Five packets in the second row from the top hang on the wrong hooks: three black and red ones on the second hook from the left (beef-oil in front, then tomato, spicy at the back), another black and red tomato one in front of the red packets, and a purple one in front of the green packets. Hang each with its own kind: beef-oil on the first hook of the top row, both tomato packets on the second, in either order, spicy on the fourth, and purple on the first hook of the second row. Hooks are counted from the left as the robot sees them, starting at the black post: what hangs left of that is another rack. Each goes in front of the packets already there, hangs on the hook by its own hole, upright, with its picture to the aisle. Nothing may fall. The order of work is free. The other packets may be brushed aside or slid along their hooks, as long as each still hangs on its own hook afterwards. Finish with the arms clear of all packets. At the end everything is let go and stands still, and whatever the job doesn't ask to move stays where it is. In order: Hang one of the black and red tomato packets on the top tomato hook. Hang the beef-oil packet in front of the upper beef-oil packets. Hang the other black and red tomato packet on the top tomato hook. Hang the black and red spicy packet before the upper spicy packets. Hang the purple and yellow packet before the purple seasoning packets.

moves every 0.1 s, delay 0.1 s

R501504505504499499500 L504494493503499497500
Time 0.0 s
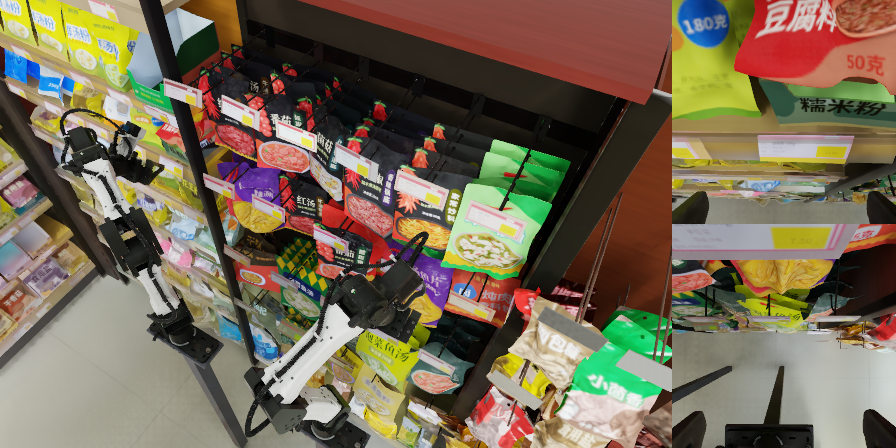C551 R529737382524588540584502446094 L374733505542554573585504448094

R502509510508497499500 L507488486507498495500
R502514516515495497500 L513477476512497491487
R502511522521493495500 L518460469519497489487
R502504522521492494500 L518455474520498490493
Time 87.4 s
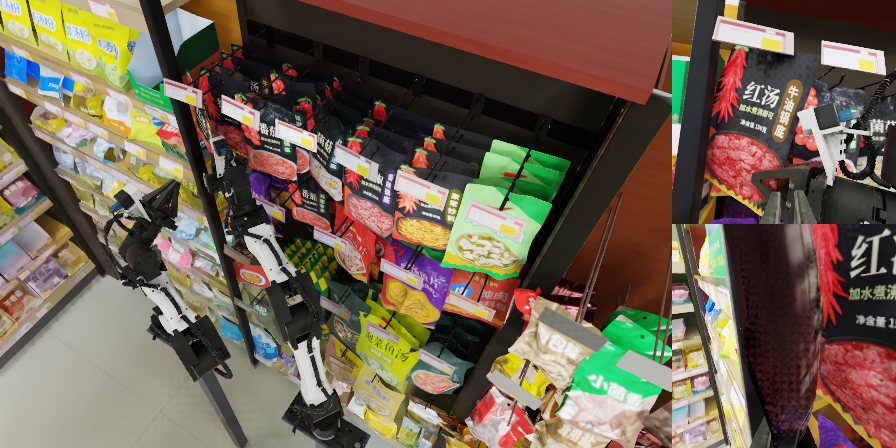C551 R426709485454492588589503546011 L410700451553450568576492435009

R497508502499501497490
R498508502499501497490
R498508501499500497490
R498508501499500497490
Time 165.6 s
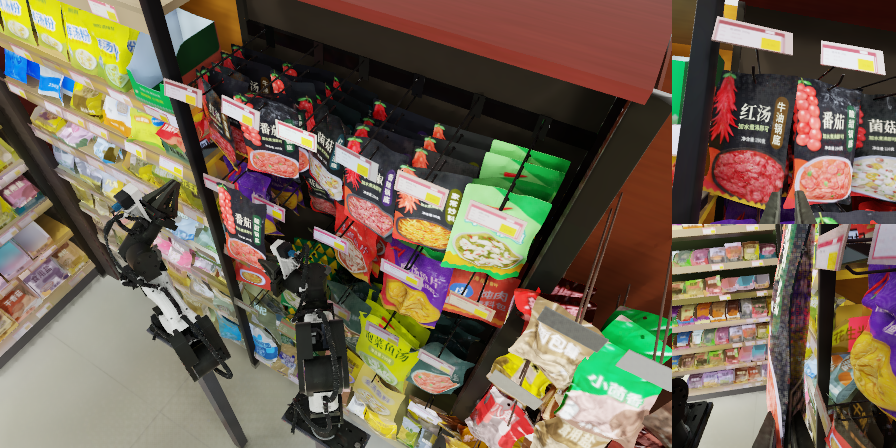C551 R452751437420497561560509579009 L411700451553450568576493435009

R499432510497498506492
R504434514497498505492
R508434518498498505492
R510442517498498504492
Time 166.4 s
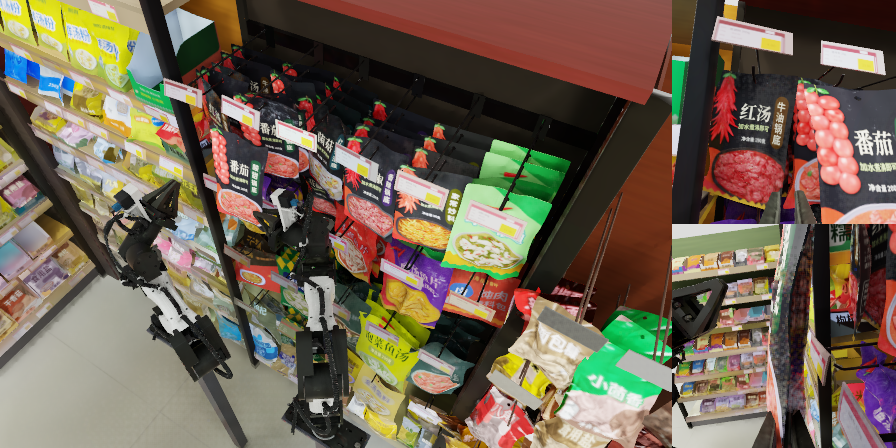C551 R453721446418491557556514582009 L411700451553450568576493435009

R505494503
R505491502
R505490503
R505490502
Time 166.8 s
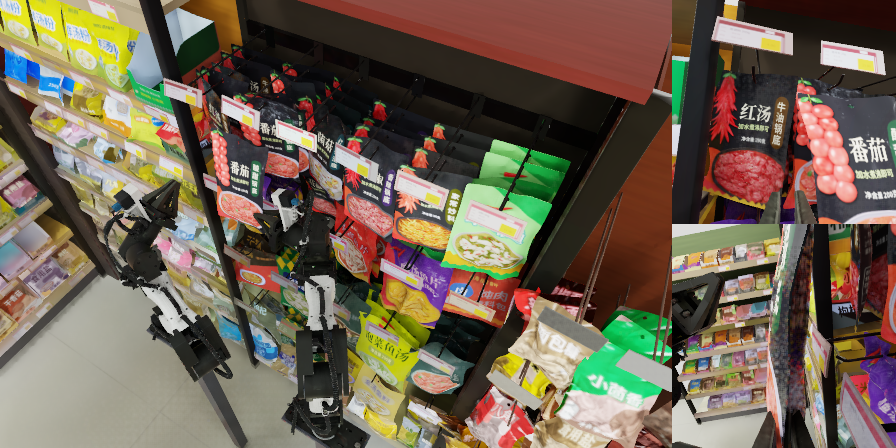C551 R454721446418493556555517582009 L411700451553450568576493435009

R503492501
R501496501
hold
hold
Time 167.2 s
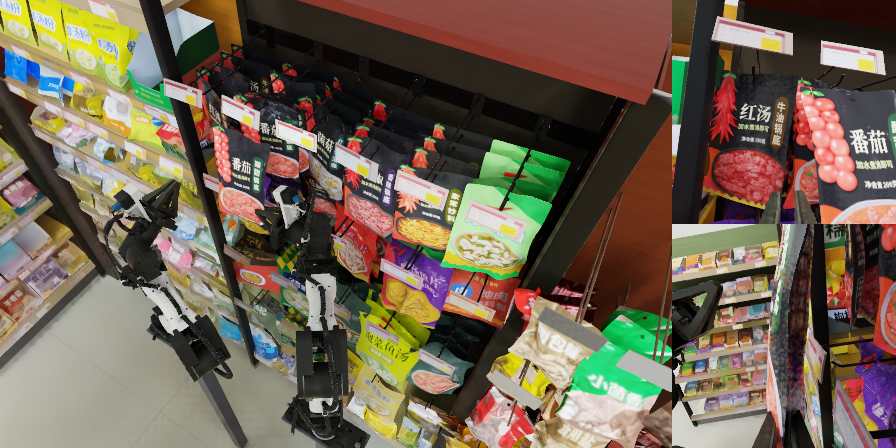C551 R455720446418492557556516582009 L411700451553450568576493435009

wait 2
R502497503500499501492
R503494506501498502492
R506489510502496503492
R507486513504494503492
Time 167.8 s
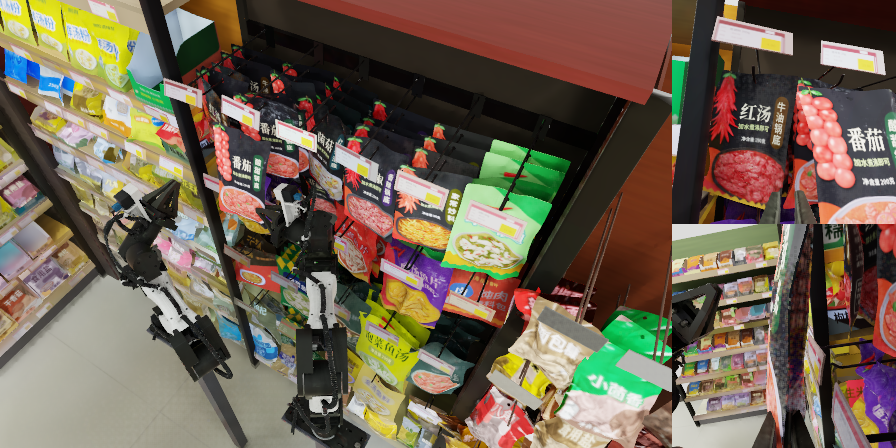C551 R455719448418492556554518582009 L411700451553450568576493435009

R506481510505494503492
R503477504506495502492
R501476498505497501492
R500476497505498500492
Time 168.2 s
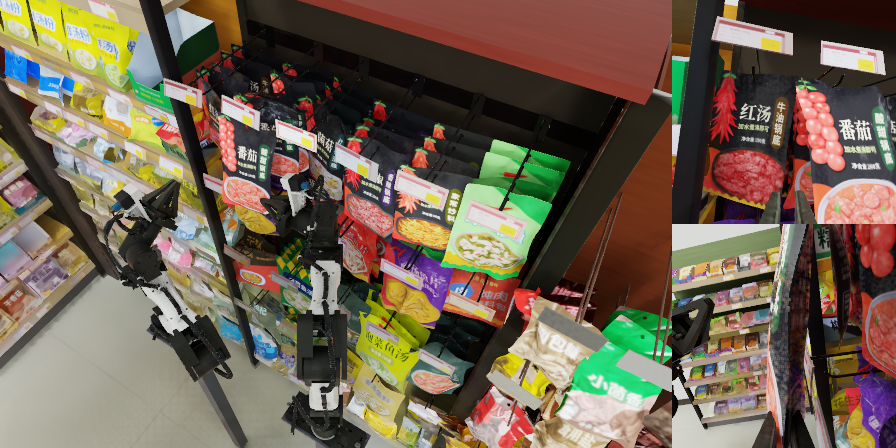C551 R457714451415489552550518585009 L411700451553450568576493435009

R501480499504499500492
R502485502
R503491505
R503493506
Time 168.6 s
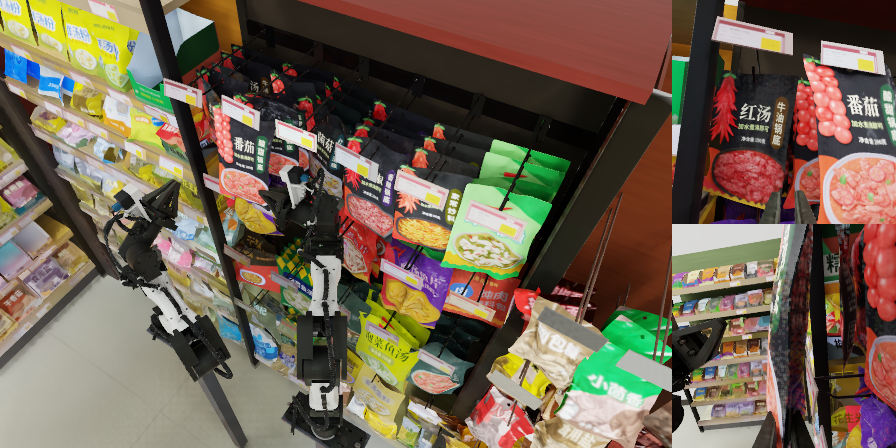C551 R458707451415487551549514586009 L411700451553450568576493435009

R504497507
R504501507
R503504506
R502505505
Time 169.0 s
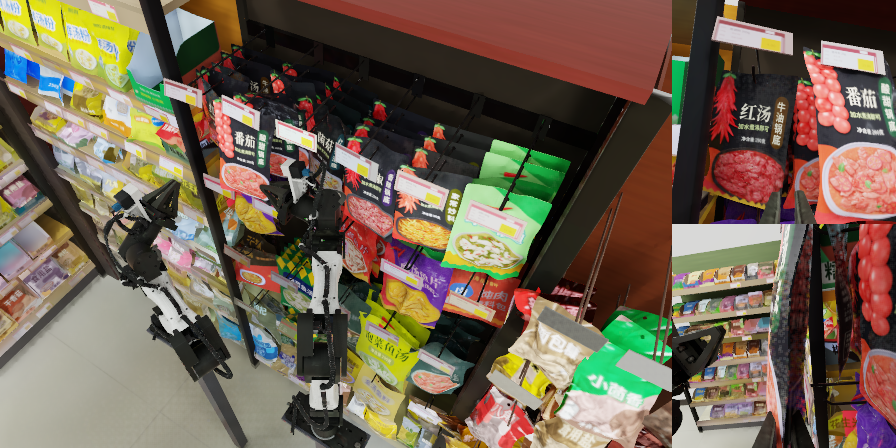C551 R458705453415487550549513586009 L411700451553450568576493435009

R501505503
R501504503
R501504503
R501504503
R501504503
R501504503
R501503503
R501502502
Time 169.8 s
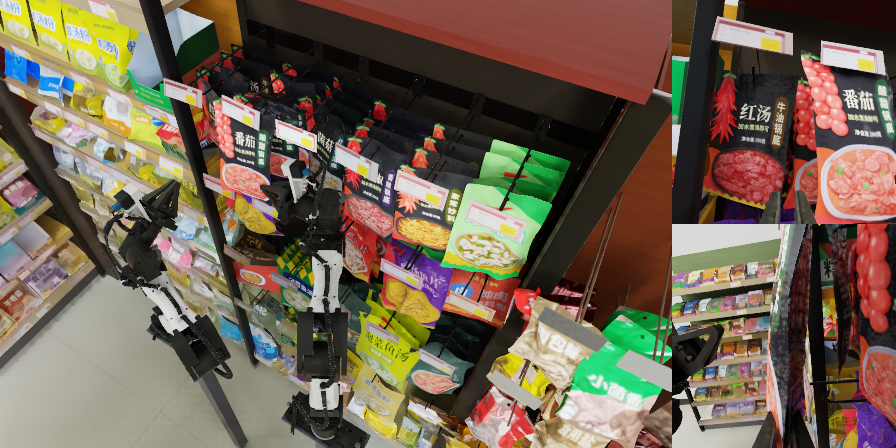C551 R458706453415488550549514586009 L411700451553450568576493435009

R501501501
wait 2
R502500501
R503501502499501500492
R504501502
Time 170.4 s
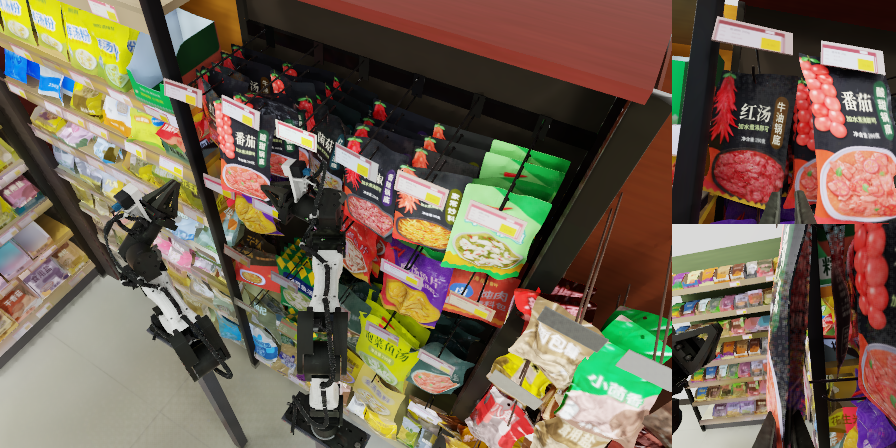C551 R459706453415488551549515586009 L411700451553450568576493435009

R504502502499502500492
R503501502
hold
hold
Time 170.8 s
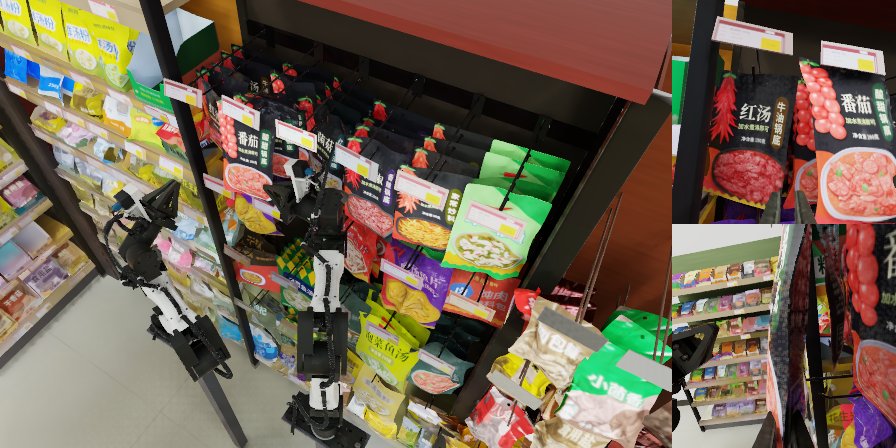C551 R460707454415488552550516585009 L411700451553450568576493435009

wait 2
R501500501
R502501501499501500492
R504502501
R504503501498500500492
R505504500497500500492
R504506499496499500492
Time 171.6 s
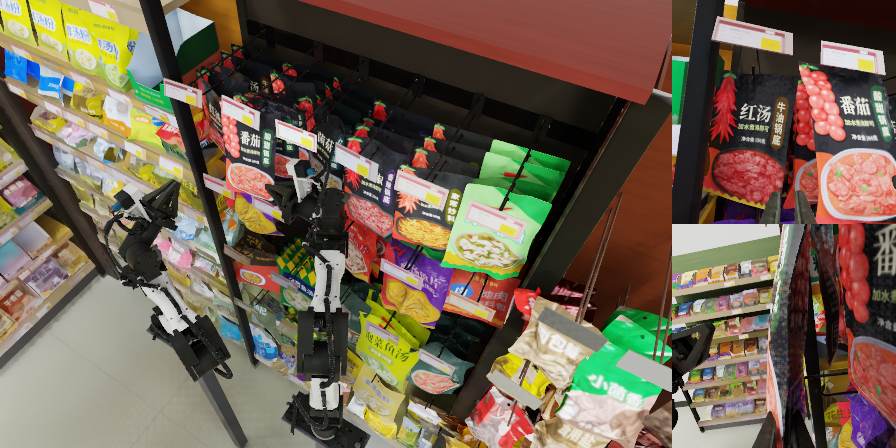C551 R462707454416489553551517584009 L411700451553450568576493435009

R503507499495499500492
R504508499495498500492
R503507499495499500492
R502506499495499500492
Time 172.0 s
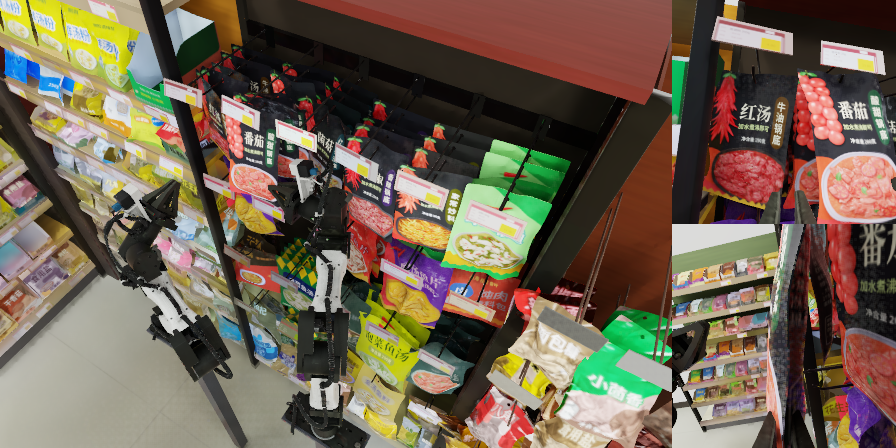C551 R463709455417491555552520583009 L411700451553450568576493435009

R500505498496498500492
R499503498
R499501497
R498501497
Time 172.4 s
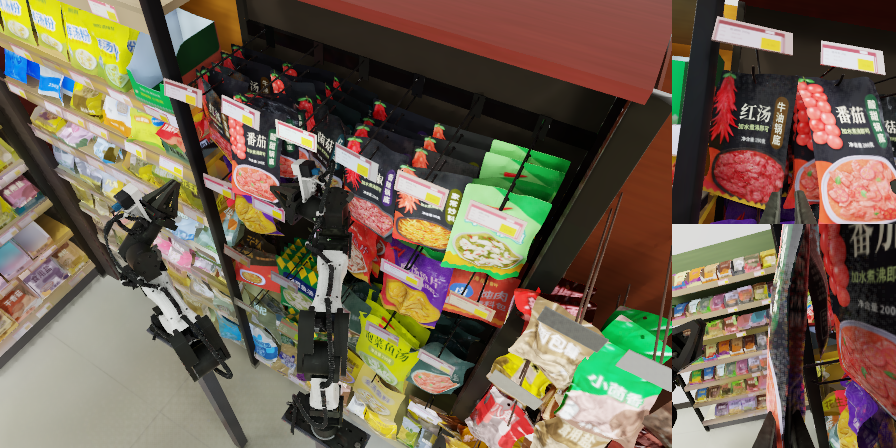C551 R464710455417492555553523582009 L411700451553450568576493435009

R498501497
R498501497
R498501497
R498501497
R498501497
R498501498
R499501498
R499501498
R499501499
R499501499
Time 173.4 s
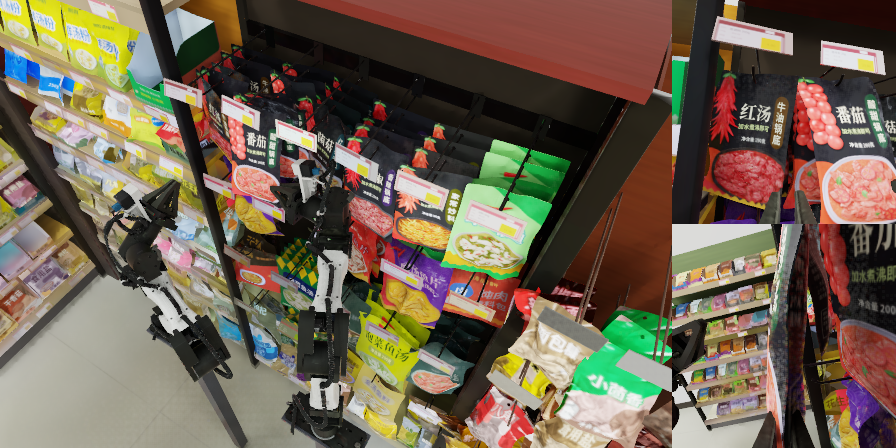C551 R464710455417492555552523582009 L411700451553450568576493435009

hold
R499501499
hold
R499501499
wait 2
R499501501501503500492
R498500503501506499492
R500501507501510498492
R501501509502513498492
R502500511502514497492
R505500512502515497492
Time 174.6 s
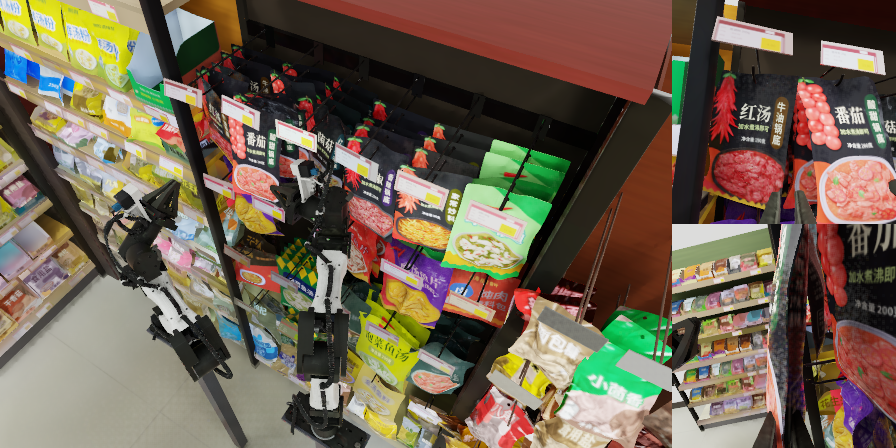C551 R464710456419493558556520580009 L411700451553450568576493435009

R507501513503514496492
R509501513503513496492
R510500514504512496492
R510500514504512496492
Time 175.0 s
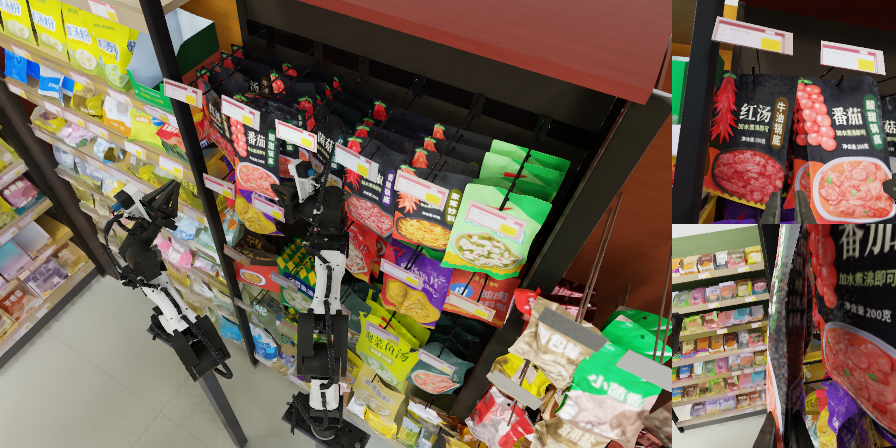C551 R464711458422494563561514578009 L411700451553450568576493435009

R511501515505511496492
R512501517505511496492
R512501518506510496492
R512502519507509496492
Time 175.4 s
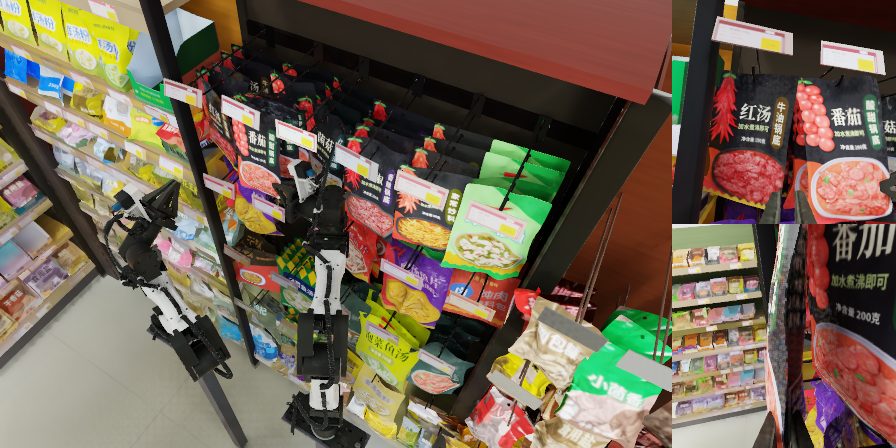C551 R465711460424495565564509576009 L411700451553450568576493435009

R512502519508509495492
R513502519508509495492
R513502520508509495492
R514502520509508496492
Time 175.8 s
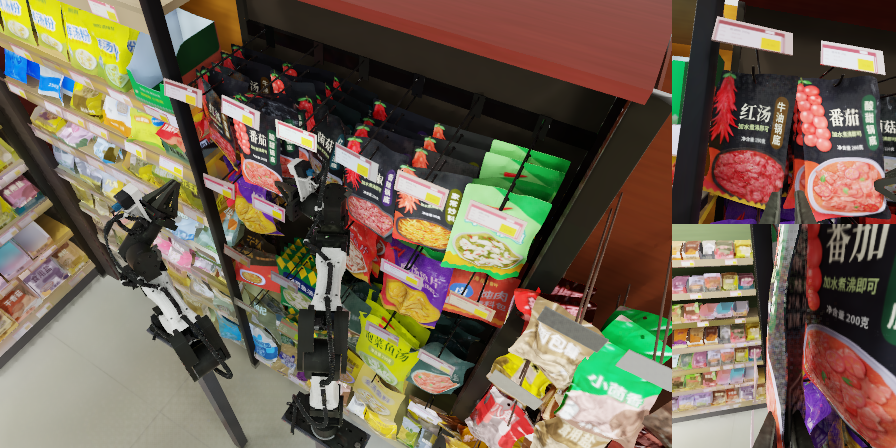C551 R467712462425495566566501575009 L411700451553450568576493435009

R512502518508508497492
R511501515507508498492
R509501511505507498492
R508501508504507499492
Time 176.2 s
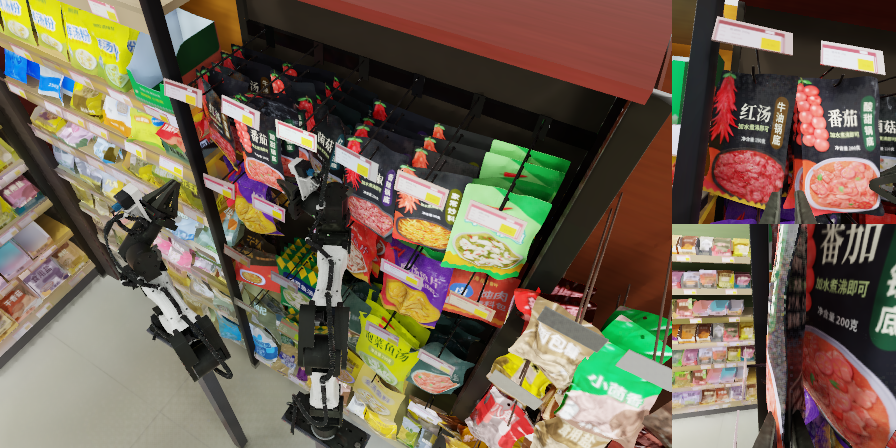C551 R468712464426494567567497574009 L411700451553450568576493435009

R508501508503507499514 L507510501498502503500
R507501508503507499508 L514520501496505505500
R507501507503507499524 L520532502493508509500
R508501507503507500516 L522543505489510510500
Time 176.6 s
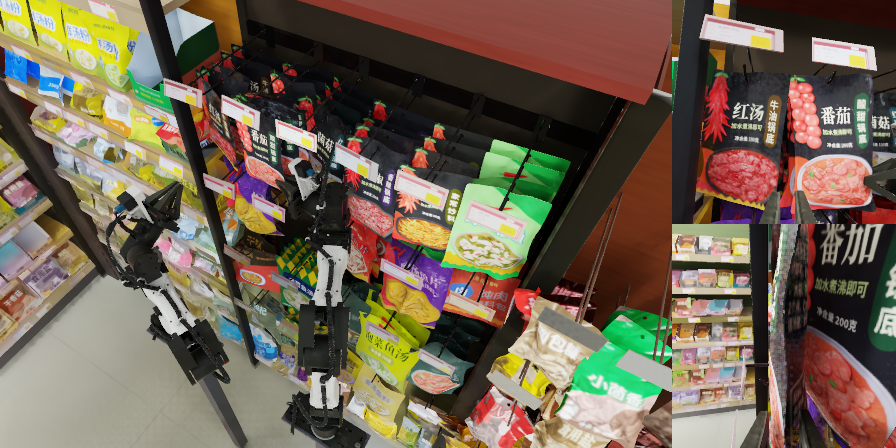C551 R468712464426494567567497574024 L414702449558451565573497432009

R508501507503507500510 L520546508487509511500
R513502502502508500505 L521549507487510512500
R517503496501509501505 L521551506487511512500
R519504492500509501500 L518550507487510511500
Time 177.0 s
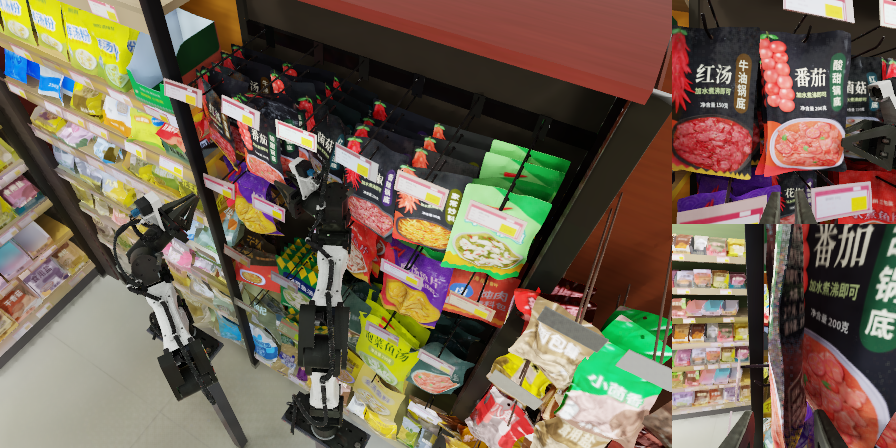C551 R470713465428494569570497572039 L421713449570463561566499425009

R521499484501509501500 L518552505487511512500
R522495478501509502500 L518552502488512513500
R521497479501509502500 L517551501489512512500
R516497475501511502500 L518552498489514512500
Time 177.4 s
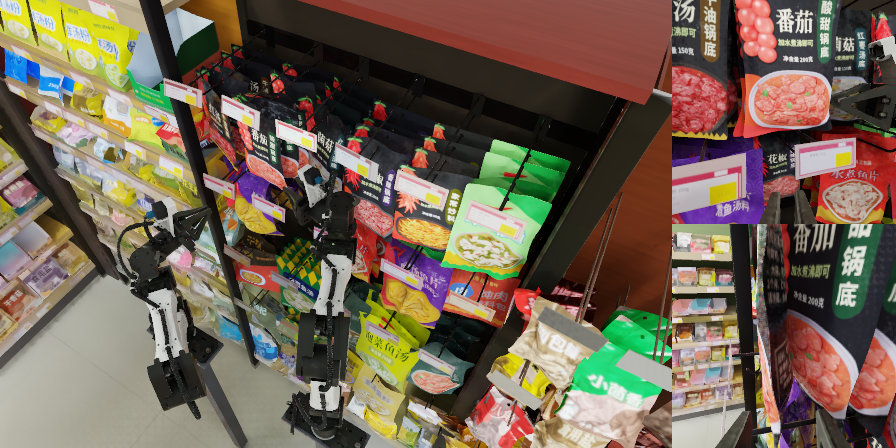C551 R476714459435494575576497565039 L427727450580478556557497418009

R511498472500514503500 L518553494490515512500
R509498472499515503500 L517551493491515511500
R507498471499517504500 L517552490491516510500
R505502471497518504500 L517553488492518510500
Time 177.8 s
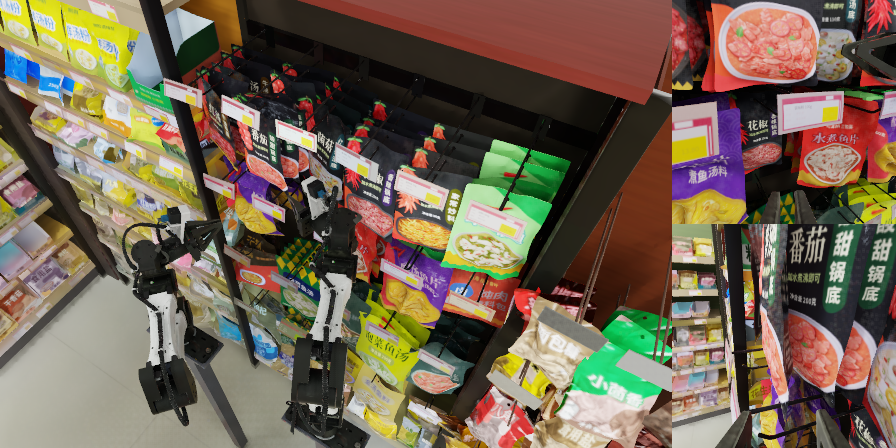C551 R479711451444491582583496556039 L431738449587489548547495412009

R502509473495518505500 L516552486492518509500
R498521476495519504500 L514548485493517507500
R495533479496520503500 L513544485493516506500
R495539485496518502500 L510537487494514504500
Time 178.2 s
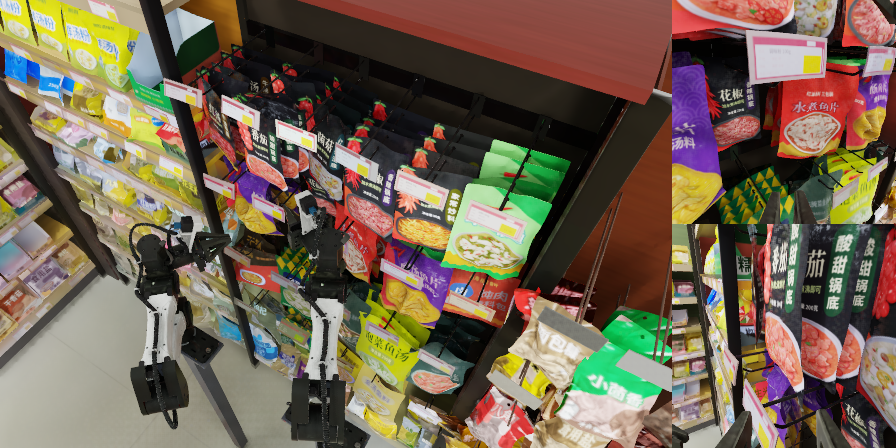C551 R474713441455489589589499545039 L434750446593498537537494407009

R499542492497518501500 L507526489495511503500
R502540496500518500500 L505517491496508501500
R499540496503518500500 L504510491498506500500
R502523496505514500500 L504507492498506500500
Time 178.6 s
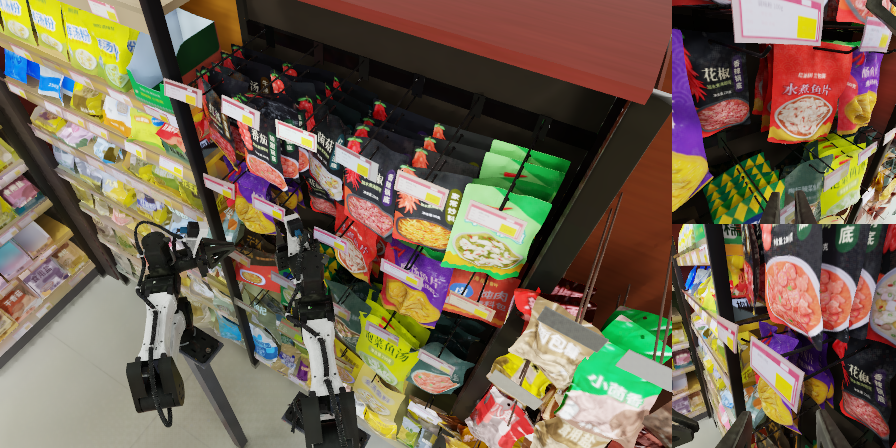C551 R470731438466497594594501534039 L435755446594501533533492406009

R506517499507515500500 L504506492498506500500
R510516502508516501500 L504505492499506500500
R507530504506516501500 L503504493499505500500
R505527504504513500500 L502503495499503500500
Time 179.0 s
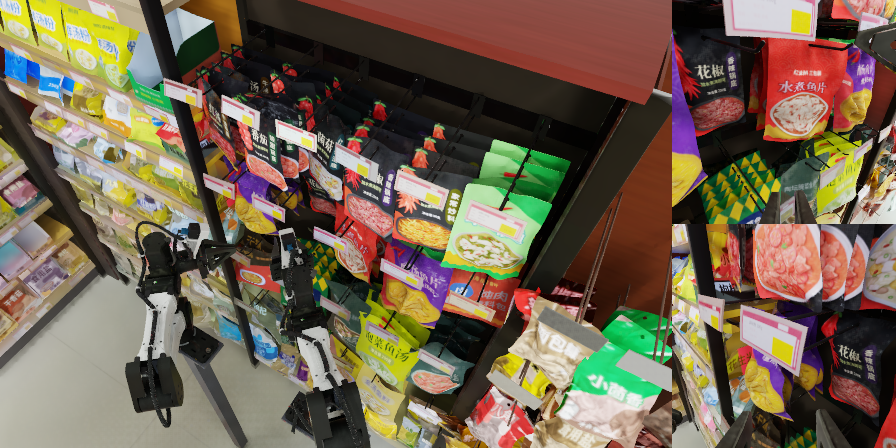C551 R469740438477496597597499523039 L436756444595501530530492405009

R509525505504513501500 L501503497
R511520504505513502500 L501502499
R510529505504513502500
R508524503503511501500
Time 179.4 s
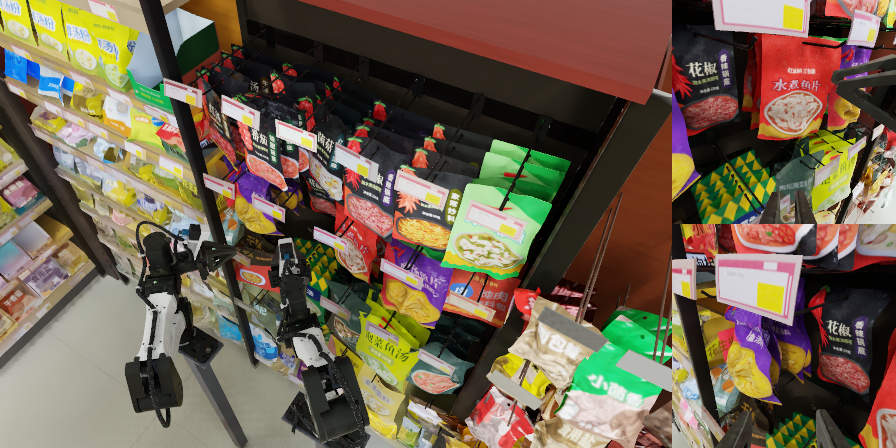C551 R471752441487499599599498513039 L436757444596502528528491404009

R509523502503510502500
R511518502504510503500
R510522502503509503500
R509522501502508503500
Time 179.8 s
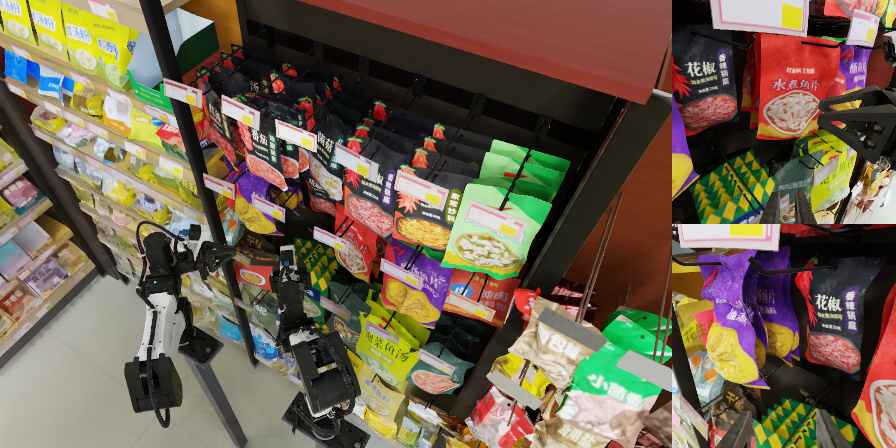C551 R473763443496502600600497504039 L436757444596502528528491404009

R507512498503506503500
R506507498504505504500
R505506497503504504500
R505509497502504504500
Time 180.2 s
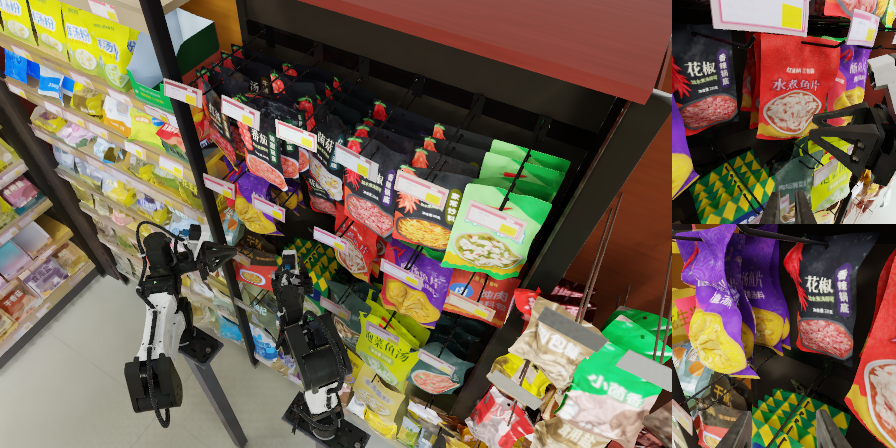C551 R474767444500502600600497500039 L436757444596502528528491404009

R504509496501503504500
R504509496501503503500
R504509496501503503500
R504510496501503503500
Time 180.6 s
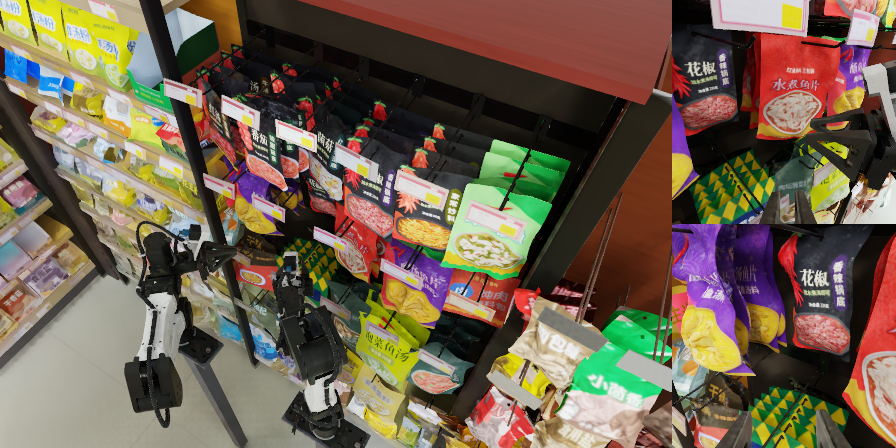C551 R475771445503502600600497497039 L436757444596502528528491404009

R503510496501503503500
R503506495501502503500
R502503495501501503500
R502501494501501503500
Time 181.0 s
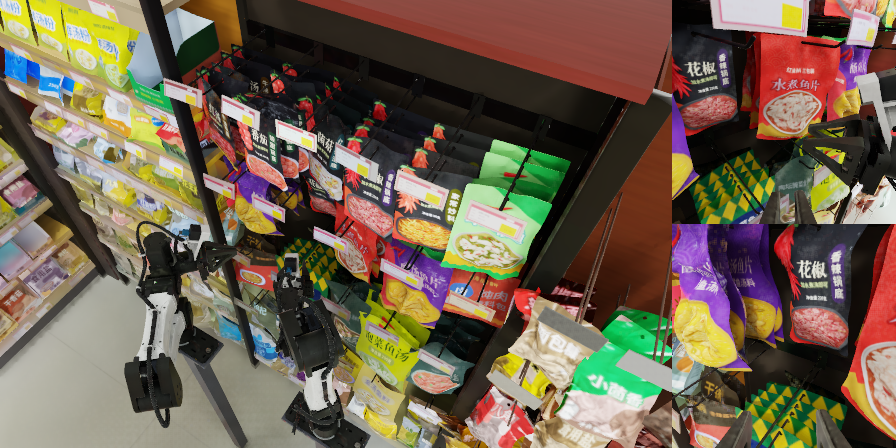C551 R475772445504503600600497496039 L436757444596502528528491404009

R502501494501501503500
R502501494501501503500
R502501494501501503500
R501500496
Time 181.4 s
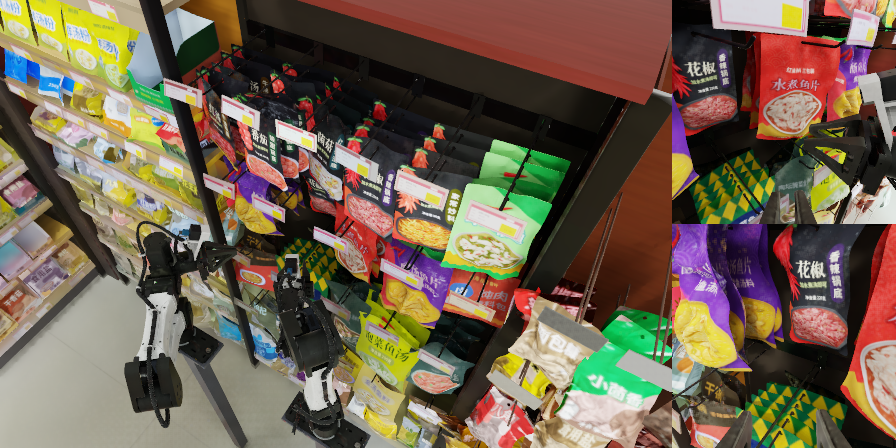C551 R476773444505503600600499496039 L436757444596502528528491404009

R500499498
hold
hold
hold
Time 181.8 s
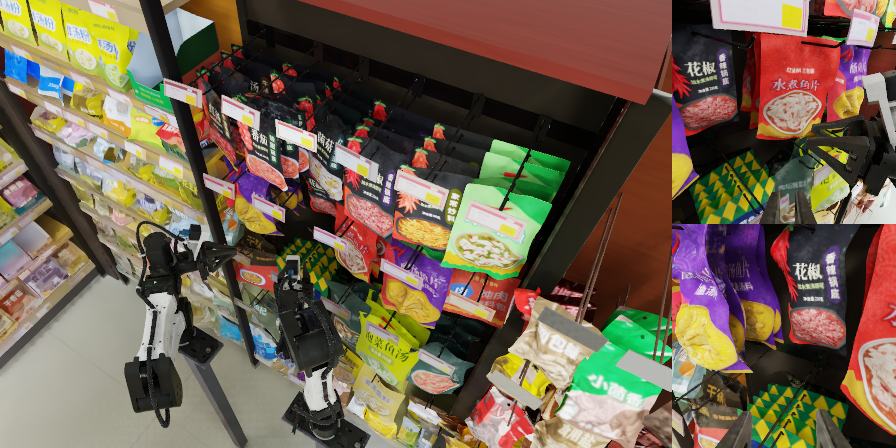C551 R476772444505501600600501495039 L436757444596502528528491404009

R500502500
R500502500
R500502500
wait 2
R500502500
R502505510500501499505
R505508520501502499505
R508508534502504500513
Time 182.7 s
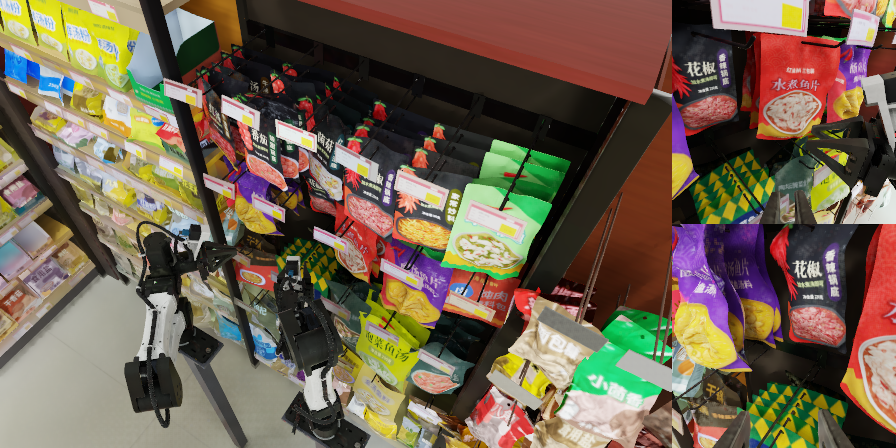C551 R476776444506505600600499494043 L436757444596502528528491404009

R510498544507505501511
R507488542509503502506
R507490541509503501511
R508492542508503500511
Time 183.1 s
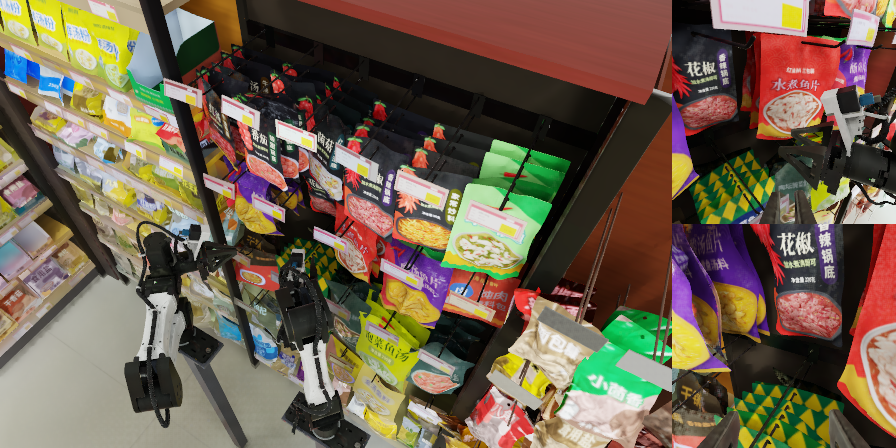C551 R480780456513504599599500487059 L436757444596502528528491404009

R507494540507502500506
R511493540506500500515
R514491541506498499515
R512490536506497499508
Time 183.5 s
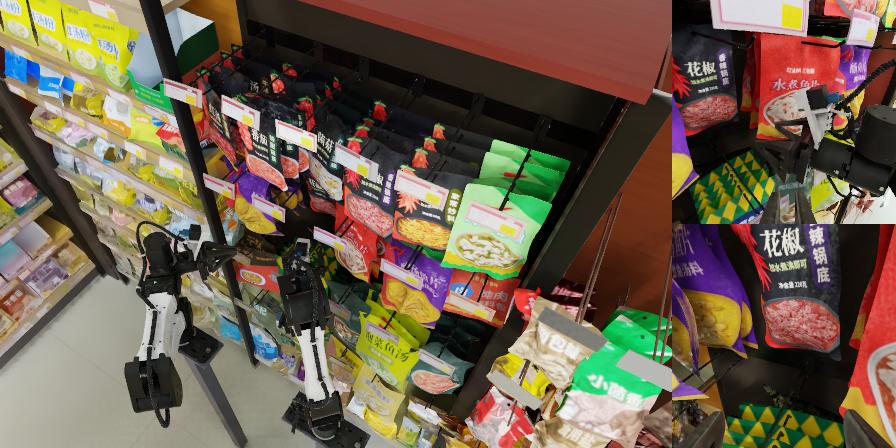C551 R485781467517500598598501483079 L436757444596502528528491404009

R512493537504497498514
R511495538503496498514
R508496533502496498507
R510500534500499497500
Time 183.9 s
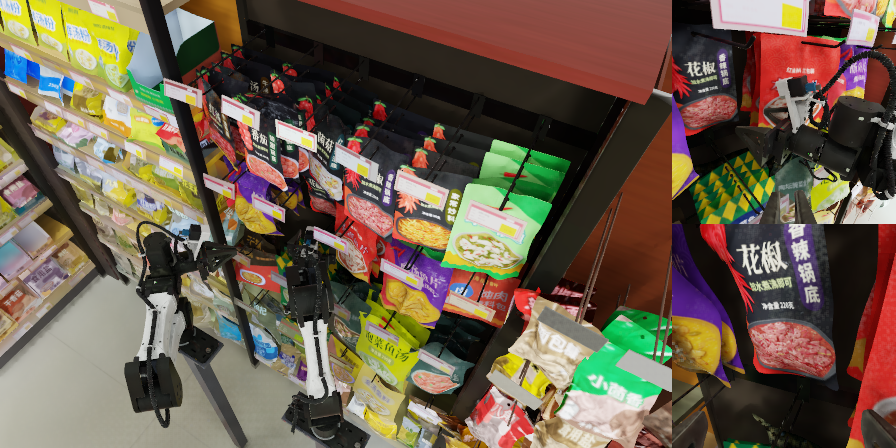C551 R490779478518494598598503482092 L436757444596502528528491404009

R510504534498502497500
R512504540498505497500
R516505541497507497500
R518506538496508497500
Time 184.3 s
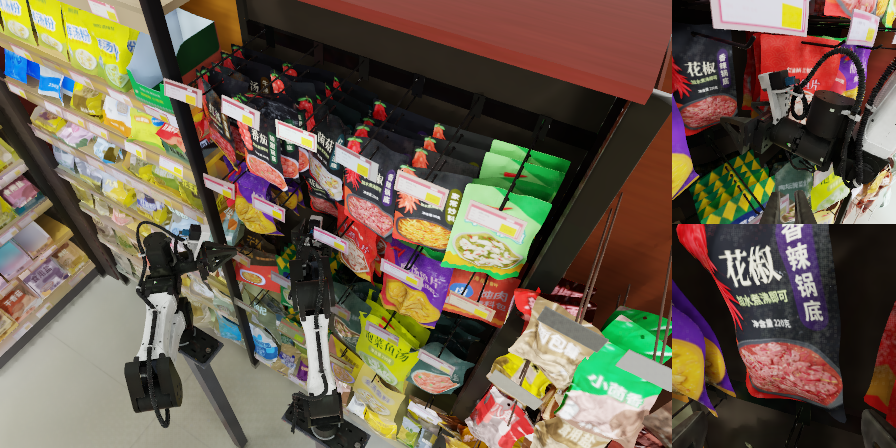C551 R492778488520492598598504480092 L436757444596502528528491404009

R520506534496508498500
R520506531495507498500
R519506529496505498500
R519506527496504498500
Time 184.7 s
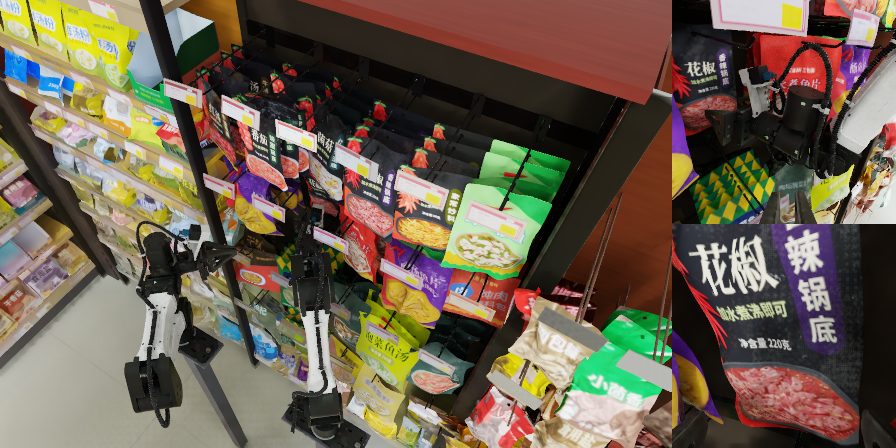C551 R494778496524492597597503476092 L436757444596502528528491404009

R518506526496504498500
R515506520496503498500
R512505515496502498500
R504506508496497498500
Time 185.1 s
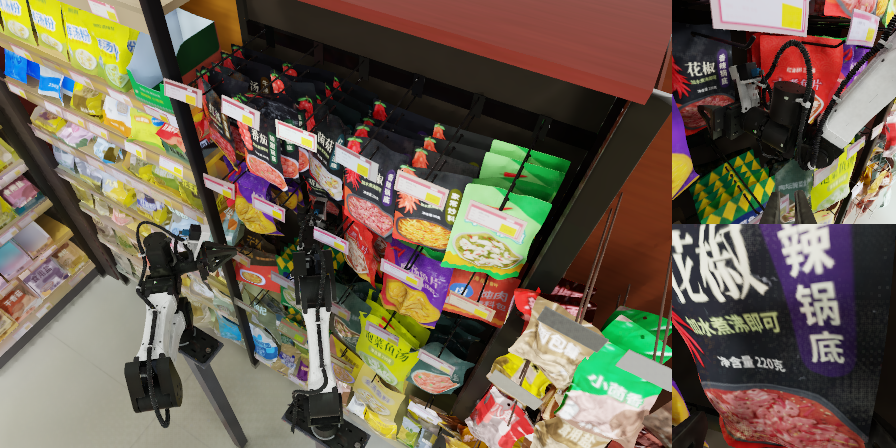C551 R497779501526493596597503474092 L436757444596502528528491404009

R495505504497492498500
R487504501498487498500
R481504498498483498500
R479503492498480498500
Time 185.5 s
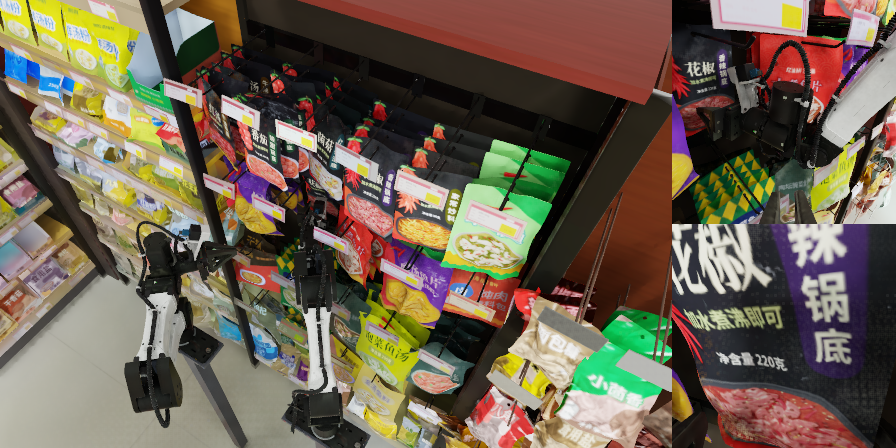C551 R495781501519496598598502481092 L436757444596502528528491404009

R478497488500477498500
R478488485503476499500
R479477485505476500500
R482467490508480501500
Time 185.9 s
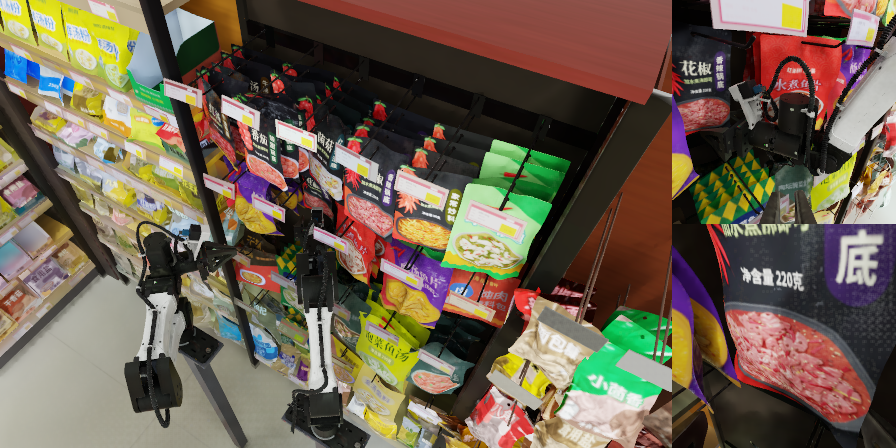C551 R489790497500504600600500500092 L436757444596502528528491404009

R483462491509483501500
R484463492509485501500
R485466491508487501500
R488467492508489501500
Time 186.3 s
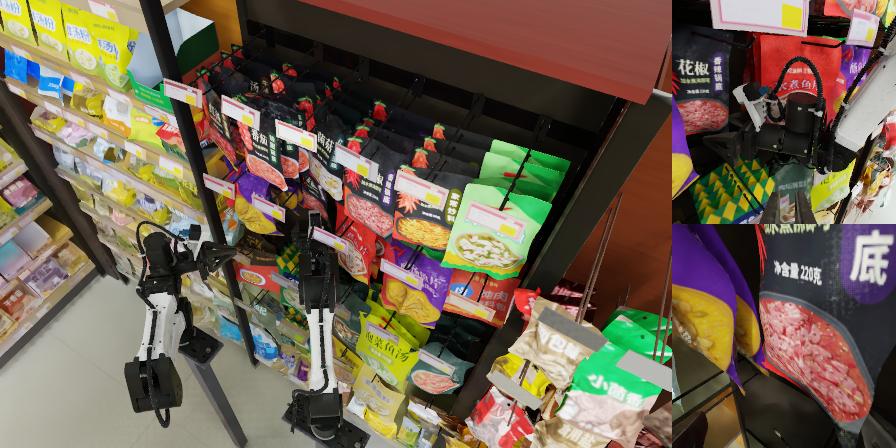C551 R485789494488503599599502512092 L436757444596502528528491404009

R491467495508491501500
R492467495508492501500
R492467494508493501500
R492467493508493501500
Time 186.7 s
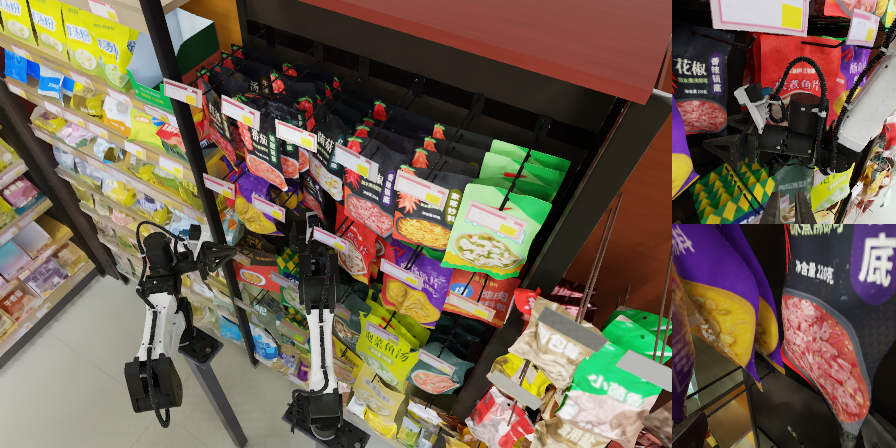C551 R482788492483502598598502517092 L436757444596502528528491404009

R493468495508494501500
R494468497508495501500
R496469498507495501500
R497469499507496500500
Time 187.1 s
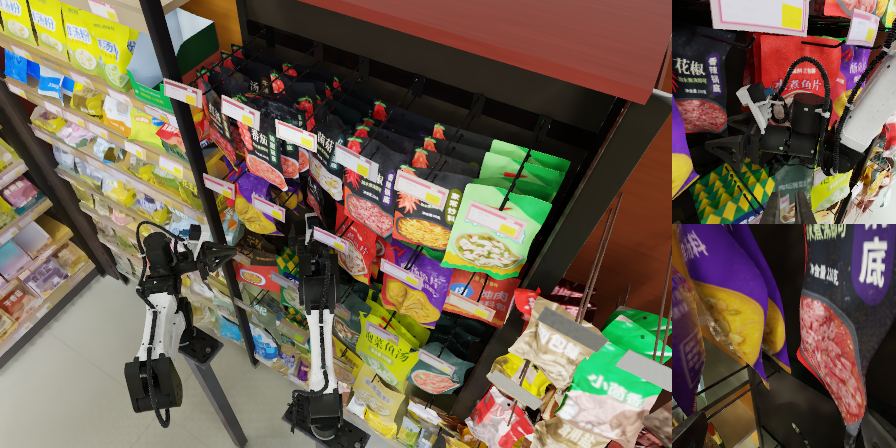C551 R482788492481502598598503519092 L436757444596502528528491404009

R497469499507496500500
R497469499507496500500
R498473499506497500500
R500483500504498500500
